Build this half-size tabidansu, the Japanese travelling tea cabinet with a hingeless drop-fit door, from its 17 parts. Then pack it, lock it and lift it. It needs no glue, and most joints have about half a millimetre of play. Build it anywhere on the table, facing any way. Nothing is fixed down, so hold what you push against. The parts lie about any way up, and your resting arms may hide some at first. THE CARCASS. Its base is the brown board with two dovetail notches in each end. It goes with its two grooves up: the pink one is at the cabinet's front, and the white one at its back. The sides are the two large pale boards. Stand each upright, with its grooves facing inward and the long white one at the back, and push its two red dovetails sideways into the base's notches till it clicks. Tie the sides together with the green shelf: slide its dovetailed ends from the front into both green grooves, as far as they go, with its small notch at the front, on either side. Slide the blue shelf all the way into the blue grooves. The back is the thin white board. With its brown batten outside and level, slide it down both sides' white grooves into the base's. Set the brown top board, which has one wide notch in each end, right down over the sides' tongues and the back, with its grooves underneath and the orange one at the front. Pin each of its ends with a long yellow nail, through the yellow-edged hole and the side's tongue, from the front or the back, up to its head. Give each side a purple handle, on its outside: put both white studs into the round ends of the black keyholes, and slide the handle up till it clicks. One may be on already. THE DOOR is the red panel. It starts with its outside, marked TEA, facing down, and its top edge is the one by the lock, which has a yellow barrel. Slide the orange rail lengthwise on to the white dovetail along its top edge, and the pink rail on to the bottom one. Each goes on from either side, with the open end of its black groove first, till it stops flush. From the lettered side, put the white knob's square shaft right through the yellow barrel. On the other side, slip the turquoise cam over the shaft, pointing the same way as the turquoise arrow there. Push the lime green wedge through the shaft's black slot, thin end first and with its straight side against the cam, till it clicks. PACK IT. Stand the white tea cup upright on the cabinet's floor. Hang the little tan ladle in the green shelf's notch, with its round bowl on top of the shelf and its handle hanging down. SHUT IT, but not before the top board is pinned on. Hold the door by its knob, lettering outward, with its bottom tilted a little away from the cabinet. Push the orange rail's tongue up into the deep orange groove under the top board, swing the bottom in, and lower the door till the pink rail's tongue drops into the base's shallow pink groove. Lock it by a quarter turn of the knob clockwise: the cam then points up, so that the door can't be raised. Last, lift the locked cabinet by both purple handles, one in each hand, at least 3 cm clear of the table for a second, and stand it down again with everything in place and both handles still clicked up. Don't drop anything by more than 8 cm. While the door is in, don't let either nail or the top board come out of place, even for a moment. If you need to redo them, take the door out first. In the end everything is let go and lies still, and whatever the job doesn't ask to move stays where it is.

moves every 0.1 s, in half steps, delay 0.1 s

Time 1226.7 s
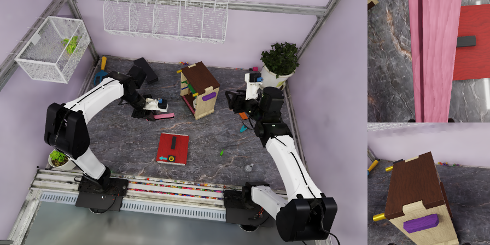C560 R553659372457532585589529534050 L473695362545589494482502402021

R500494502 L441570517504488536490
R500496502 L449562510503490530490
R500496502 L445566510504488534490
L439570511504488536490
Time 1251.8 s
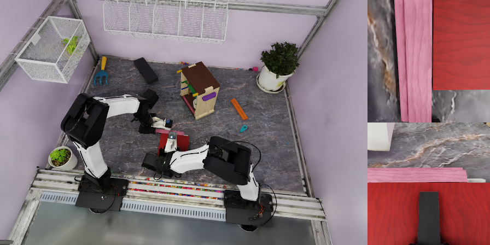C560 R495722341509560579599500488018 L470727360522597495489497401000

R499512490492498501490 L524494515506498499500
R499512490492498501490 L524494515506498499500
R499512490492498501490 L526494515506498499500
R499512490492498501490 L524494515506500499500
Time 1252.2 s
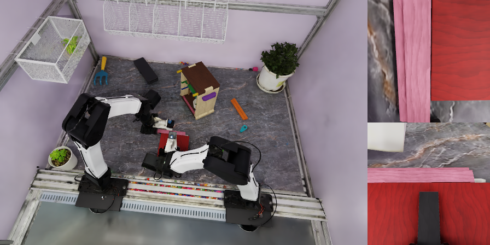C560 R495722341509560579599500488018 L472727360522598495489497401000

R497512490492498501490 L526494515506500499500
R497512490492498501490 L526494517506500499500
R497512490492498501490 L524494515506500499500
R497512490492498501490 L526494515506498499500
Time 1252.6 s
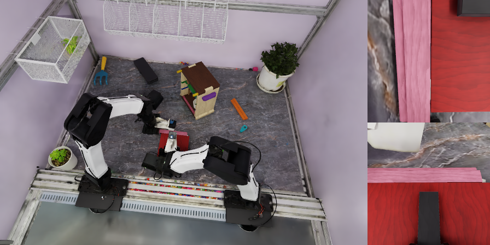C560 R495722342509560579599500488018 L474727360521598495489497401000

R499512490492498501490 L526494515506498497500
R499512490492498501490 L526494515506498497500
R497512490492498501490 L500500500500500500500
R497512490492498501490 L500500500
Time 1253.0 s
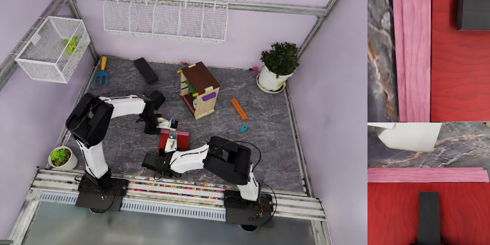C560 R495722342509560579599500488018 L476727359521598495489497401000

R499512490492498501490
R499512492492498501490
R497510492494498501490 L504500500
R497506494496498502490 L508498499500500498500
R496504496 L510498501500500496500
R496502498498500504490 L514498500
R494500499 L518496500499502494500
R494498501500500504490 L522496500499502492500
R494498499 L522496500499502492500
R494498499 L520496502499502492500
R494498499 L518496502
